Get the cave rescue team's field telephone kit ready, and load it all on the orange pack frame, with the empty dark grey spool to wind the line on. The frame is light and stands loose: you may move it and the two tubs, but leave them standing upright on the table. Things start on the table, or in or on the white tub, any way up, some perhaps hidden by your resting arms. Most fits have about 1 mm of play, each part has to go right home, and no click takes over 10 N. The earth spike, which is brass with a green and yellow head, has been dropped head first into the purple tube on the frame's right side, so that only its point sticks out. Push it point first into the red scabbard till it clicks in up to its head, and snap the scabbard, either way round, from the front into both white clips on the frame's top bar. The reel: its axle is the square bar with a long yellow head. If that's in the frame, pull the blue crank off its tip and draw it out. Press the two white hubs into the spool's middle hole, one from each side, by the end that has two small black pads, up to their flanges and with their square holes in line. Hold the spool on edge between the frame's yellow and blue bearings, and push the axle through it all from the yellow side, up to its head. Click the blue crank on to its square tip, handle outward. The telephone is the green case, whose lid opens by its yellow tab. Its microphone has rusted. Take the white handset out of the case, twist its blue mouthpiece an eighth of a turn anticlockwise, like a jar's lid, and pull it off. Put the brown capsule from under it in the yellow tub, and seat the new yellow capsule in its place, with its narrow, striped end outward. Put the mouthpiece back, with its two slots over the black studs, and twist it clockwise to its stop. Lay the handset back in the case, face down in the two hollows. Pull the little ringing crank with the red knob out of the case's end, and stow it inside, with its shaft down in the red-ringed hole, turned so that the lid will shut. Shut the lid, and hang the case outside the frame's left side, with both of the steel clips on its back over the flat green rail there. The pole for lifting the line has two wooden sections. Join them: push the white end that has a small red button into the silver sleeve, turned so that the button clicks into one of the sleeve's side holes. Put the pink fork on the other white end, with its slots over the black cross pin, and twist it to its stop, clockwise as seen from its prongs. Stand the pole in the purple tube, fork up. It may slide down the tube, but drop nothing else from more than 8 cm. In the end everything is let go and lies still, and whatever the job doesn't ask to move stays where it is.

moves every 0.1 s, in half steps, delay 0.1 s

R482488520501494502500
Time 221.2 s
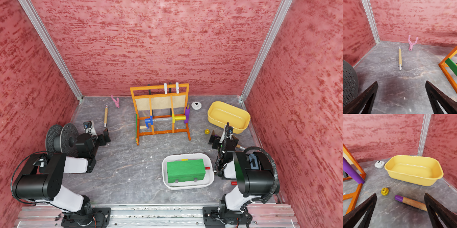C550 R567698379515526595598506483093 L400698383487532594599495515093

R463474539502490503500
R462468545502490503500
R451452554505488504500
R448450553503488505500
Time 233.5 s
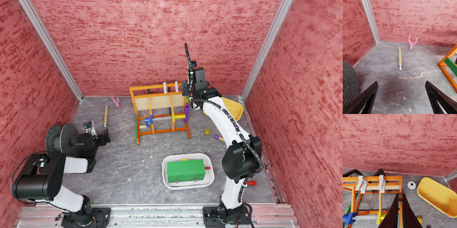C550 R521645416490550586599499512008 L400698383487532594599495515093

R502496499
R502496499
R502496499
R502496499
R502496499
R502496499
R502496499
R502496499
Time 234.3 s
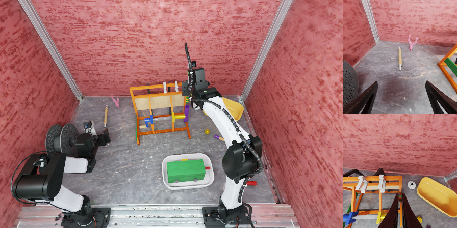C550 R521645416490551586599500512008 L400698383487532594599495515093

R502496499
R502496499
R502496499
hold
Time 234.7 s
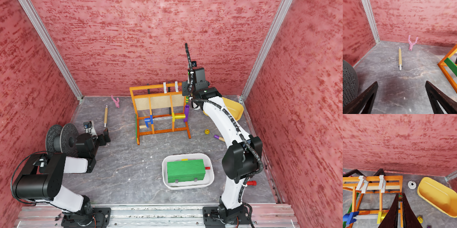C550 R521645416490550586599500512008 L400698383487532594599495515093

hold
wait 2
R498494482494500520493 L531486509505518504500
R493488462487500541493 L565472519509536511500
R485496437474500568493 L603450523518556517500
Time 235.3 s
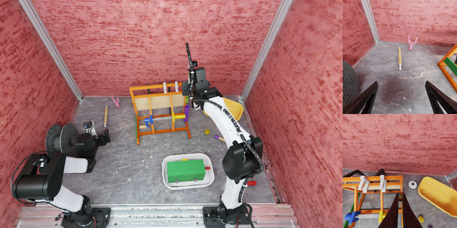C550 R521644415488551585599505511007 L401698383489532594599496513093

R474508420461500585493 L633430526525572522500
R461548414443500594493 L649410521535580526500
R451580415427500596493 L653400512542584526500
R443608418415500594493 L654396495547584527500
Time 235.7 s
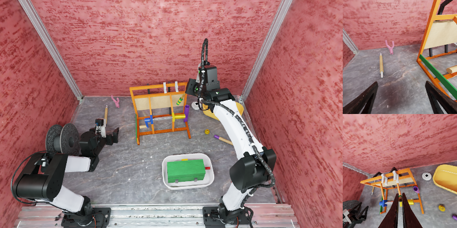C550 R520638404468552580589545506007 L419693385518527595598504480093

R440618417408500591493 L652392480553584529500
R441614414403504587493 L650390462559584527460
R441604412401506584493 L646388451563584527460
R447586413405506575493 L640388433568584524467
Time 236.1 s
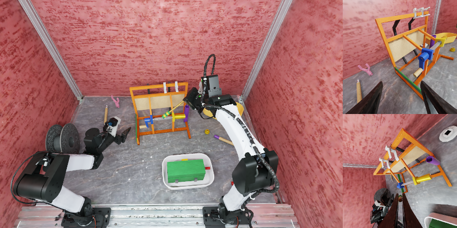C550 R513652393445560558561576478008 L442683383553515583581521445064

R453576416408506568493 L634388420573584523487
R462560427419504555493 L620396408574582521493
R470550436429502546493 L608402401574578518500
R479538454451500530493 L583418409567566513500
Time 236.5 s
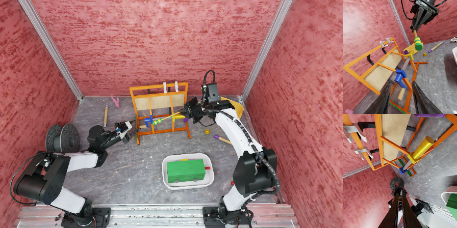C550 R508660383429559538534576445008 L461671373582502557550546427041

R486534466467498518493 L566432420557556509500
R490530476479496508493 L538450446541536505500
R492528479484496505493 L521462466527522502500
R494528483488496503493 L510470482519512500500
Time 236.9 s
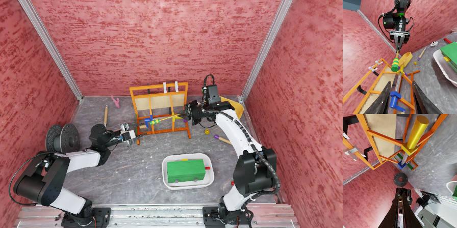C550 R506661380424556532526572435007 L470665363594496534529564429041

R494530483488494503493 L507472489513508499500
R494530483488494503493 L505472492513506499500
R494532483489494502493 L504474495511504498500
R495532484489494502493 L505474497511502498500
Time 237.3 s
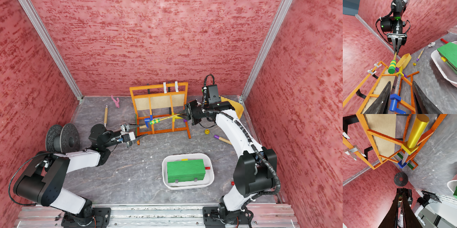C550 R506661380424556532525572435008 L471665361595496531526566430041

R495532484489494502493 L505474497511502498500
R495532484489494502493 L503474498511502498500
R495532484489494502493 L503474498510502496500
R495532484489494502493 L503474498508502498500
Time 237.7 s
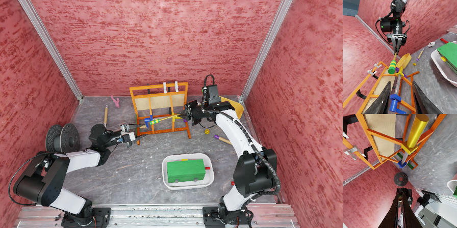C550 R506661380424556532525572435008 L471665361595495531526567430041

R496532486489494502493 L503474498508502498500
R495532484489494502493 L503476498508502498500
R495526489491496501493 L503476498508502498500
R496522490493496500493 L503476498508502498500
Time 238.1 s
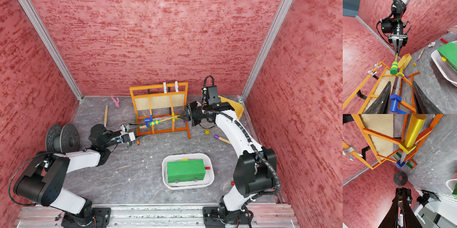C550 R506662379423556531525571434008 L471664361595495531526567431041

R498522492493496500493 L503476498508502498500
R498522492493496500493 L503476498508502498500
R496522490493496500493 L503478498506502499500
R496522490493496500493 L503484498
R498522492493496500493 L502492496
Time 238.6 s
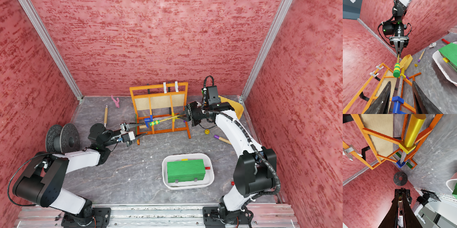C550 R506662379423556530525571434008 L471662361595493530526569433041

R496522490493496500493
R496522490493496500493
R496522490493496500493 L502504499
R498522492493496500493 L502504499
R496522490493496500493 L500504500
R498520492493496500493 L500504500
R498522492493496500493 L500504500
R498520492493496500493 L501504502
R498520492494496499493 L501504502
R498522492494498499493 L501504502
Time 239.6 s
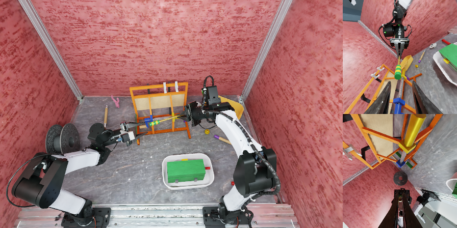C550 R506662379423556530525571434008 L471661361595493530526570433041

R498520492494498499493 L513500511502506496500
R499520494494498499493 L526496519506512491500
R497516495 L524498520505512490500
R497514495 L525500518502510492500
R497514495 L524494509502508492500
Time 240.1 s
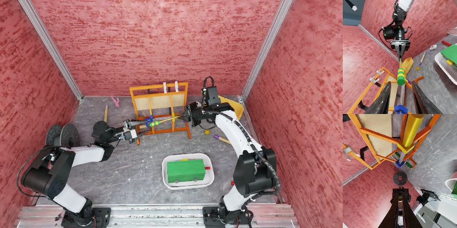C550 R506663379423556530525570433008 L475660363596490525525571434041

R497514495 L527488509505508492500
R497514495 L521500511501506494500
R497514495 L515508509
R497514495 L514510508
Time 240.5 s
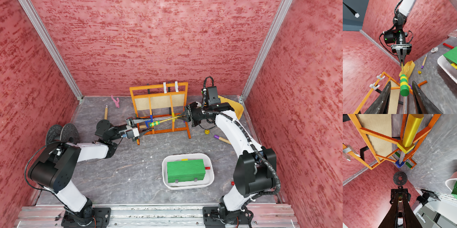C550 R506663379423556530525570433008 L478658364597485520525573436041

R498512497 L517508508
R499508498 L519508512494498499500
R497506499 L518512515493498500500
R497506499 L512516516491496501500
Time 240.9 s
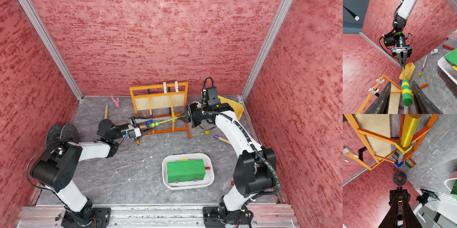C550 R506664378423557529526569433008 L481656364597484518523574437041

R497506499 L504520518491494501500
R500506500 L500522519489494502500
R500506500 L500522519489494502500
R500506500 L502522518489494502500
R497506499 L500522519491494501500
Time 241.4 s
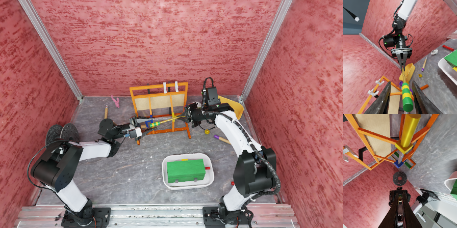C550 R506664378423557529526569433008 L482656364597484517523574437041

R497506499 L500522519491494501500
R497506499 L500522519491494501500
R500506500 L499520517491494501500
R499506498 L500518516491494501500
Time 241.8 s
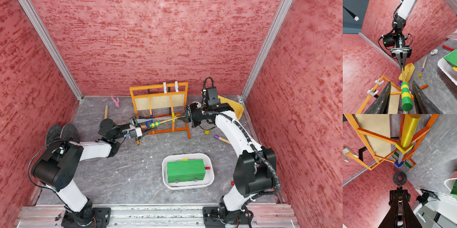C550 R506664378423557529526569432008 L482656364597484517523574436041

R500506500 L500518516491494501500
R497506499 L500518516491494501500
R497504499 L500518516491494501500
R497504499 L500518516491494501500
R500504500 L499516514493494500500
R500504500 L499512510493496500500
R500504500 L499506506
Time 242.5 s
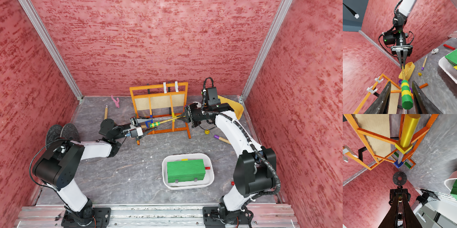C550 R506664378423557529526569432008 L482658365597485520524572435041

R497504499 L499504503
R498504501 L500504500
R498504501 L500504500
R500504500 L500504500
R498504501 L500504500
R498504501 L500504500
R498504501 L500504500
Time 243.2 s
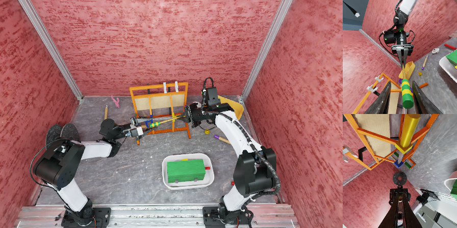C550 R506664378423557529526569432008 L482658366597485520525572435041

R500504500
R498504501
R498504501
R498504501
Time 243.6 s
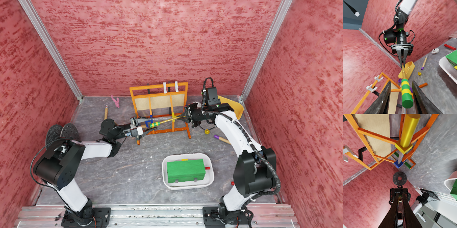C550 R506664378423557529526569432008 L482658366597485521525571434041

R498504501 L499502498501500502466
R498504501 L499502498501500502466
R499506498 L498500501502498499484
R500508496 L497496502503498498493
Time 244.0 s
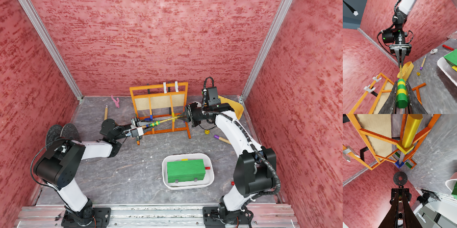C550 R506663379423556530525570433007 L483659365597486519524570433015

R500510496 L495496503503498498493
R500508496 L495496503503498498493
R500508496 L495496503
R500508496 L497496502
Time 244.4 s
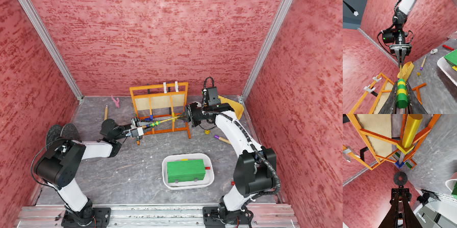C550 R506663379423556530525570433007 L483659365597486519524570433015

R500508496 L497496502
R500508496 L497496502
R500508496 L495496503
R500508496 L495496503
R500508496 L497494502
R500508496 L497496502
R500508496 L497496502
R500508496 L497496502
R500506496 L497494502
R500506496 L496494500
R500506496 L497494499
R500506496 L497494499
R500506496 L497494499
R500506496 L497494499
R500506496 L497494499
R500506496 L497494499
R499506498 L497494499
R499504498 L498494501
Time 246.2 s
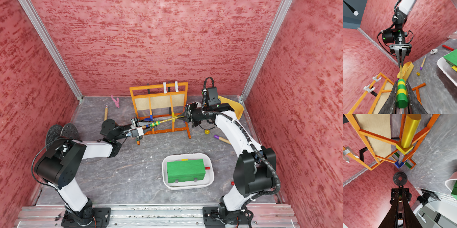C550 R506664379423556529525569432007 L483659365597486519524570433015

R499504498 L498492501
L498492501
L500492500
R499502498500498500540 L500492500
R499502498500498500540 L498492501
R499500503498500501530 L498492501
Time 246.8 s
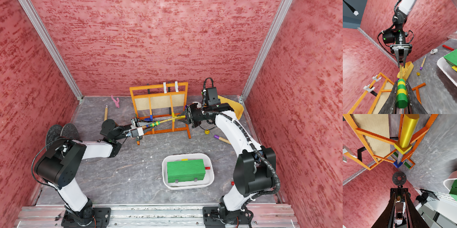C550 R506665377423558527527568432032 L483659365597485520524570433015

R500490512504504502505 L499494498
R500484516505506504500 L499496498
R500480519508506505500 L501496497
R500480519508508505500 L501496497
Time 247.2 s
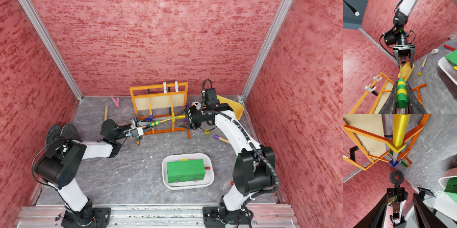C550 R506667376423559524529566431049 L483659366597485520525570433015

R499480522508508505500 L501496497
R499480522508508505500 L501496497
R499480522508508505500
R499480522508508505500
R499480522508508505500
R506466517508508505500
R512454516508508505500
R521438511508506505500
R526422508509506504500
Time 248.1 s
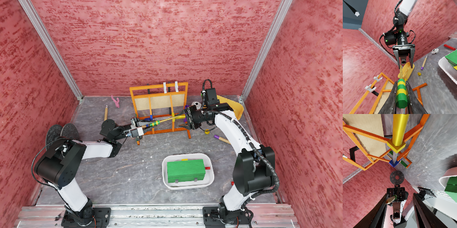C550 R506666376423559524529566430049 L483659366597485520525571434016

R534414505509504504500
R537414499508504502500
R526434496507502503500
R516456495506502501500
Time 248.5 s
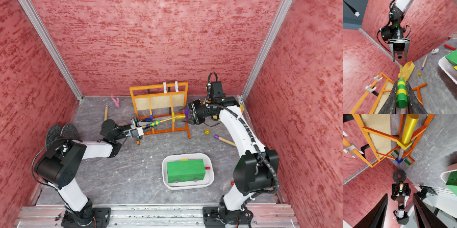C550 R510656376423558526528567431049 L483659366597485520525571434016

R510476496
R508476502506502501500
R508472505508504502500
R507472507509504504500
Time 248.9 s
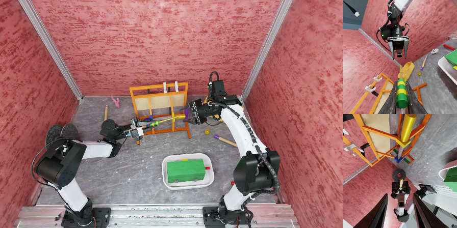C550 R511656375423559524528565430049 L483659365597485520525571434016

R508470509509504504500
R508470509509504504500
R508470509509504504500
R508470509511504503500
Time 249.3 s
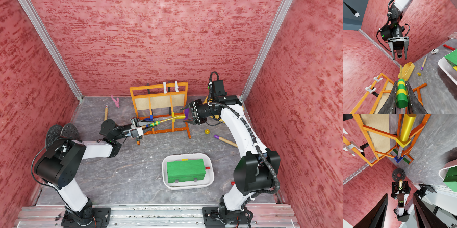C550 R511656375423559524528565430049 L483659365597485520525571434016

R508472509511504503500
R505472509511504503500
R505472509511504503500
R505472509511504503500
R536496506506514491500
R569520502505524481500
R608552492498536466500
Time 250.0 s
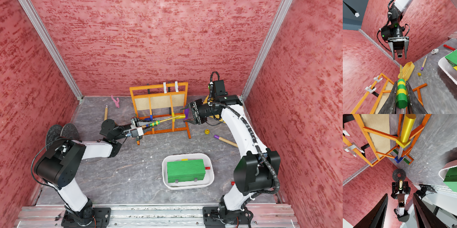C550 R513656375424559525527565429049 L483659365597485520525571434016

R633578480493544455500
R641590465490546450500
R644594456488544446500
R644592447484542444500
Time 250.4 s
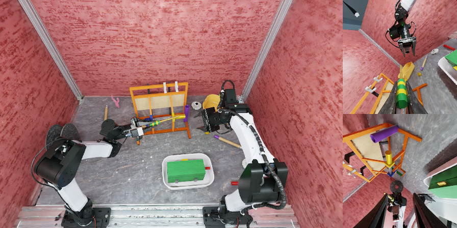C550 R530668371441573534524556421049 L483659365597485520525571434016

R644588440483540442500
R640588426482538443489
R638586415477538444489
R634580404474536443494
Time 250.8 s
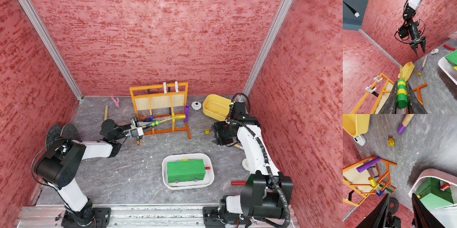C550 R550682360468588534520542412042 L483659365597485520525571434016

R629576397473534444500
R625574386470532443500
R620570375467532443500
R610564369464528445500
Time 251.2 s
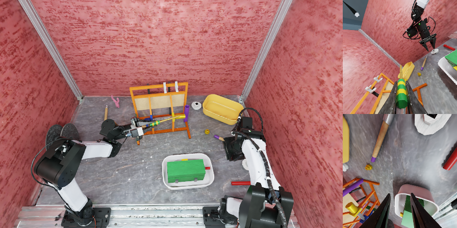C550 R566694344493597525513525404039 L483659365597485520525571434016

R603558366462526446500
R588544380465522454500
R573534394468518459500
R551516431478512469500
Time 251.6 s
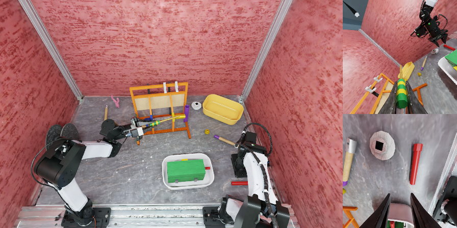C550 R578703326514599508505508400039 L483659365597485520525571434016

R537508456484508477500
R527502474490506483500
R522502479492506486500
R520502479493506488500
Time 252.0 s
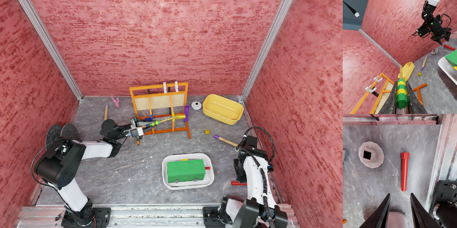C550 R582704322521598504504503400039 L483659365597485520525571434016

R518502480493506488500
R518502480493506488500
R516504481493506488500
R516504481493506488500
R516504481494506490500
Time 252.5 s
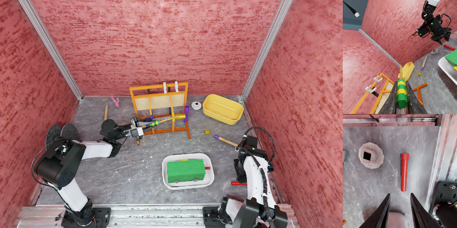C550 R582704322522598503504502400039 L483659365597485520525571434016

R516502481494506490500
R515502482494506490500
R515502482494506490500
R515502482494506490500
R515502482494506490500
R515502482494506490500
R514502484495506491500
R512502488496506493500
R507500493498504497500
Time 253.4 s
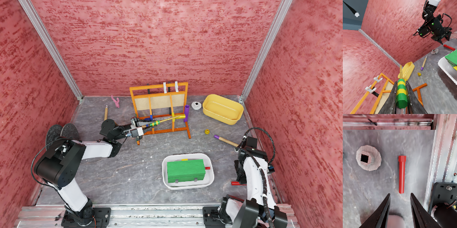C550 R583705320525597501504500400039 L483659365597485520525571434016

R504500495
R504502495
R502502496
R502502496
R502500496
R502500496
R502500496
R502500496
R502500496
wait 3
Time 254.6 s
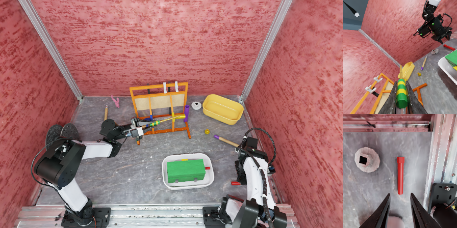C550 R584705319526597500502500400039 L483659365597485520525571434016

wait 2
R506524501
R508546502499502498500
R508542505
R511540514
R515534524507498496500
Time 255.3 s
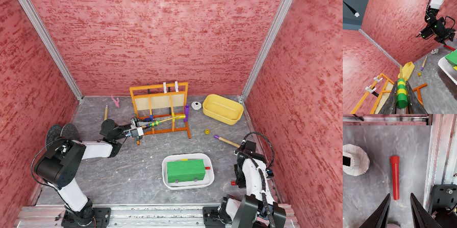C550 R584711317525597496501496400039 L483659365597485520525571434016

R514536519507498496500
R511532519505498497500
R511526519507498496500
R511522519505496497500
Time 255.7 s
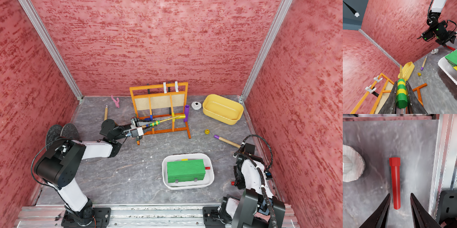C550 R585716317526596497499497400039 L483659365597485520525571434016

R509514515505496497500
R509512515503496498500
R508514514503496498500
R506518510
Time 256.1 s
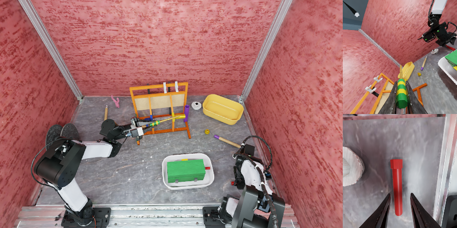C550 R586719318527596498499498400039 L483659365597485520525571434016

R506518510
R505512511
R506506513
R505502511
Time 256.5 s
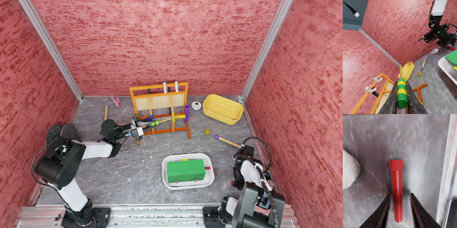C550 R586721318527596498499498400039 L483659365597485520525571434016

R504502510
R502502508
R502502508
R502502508
R502502508
R502502508
R502502508
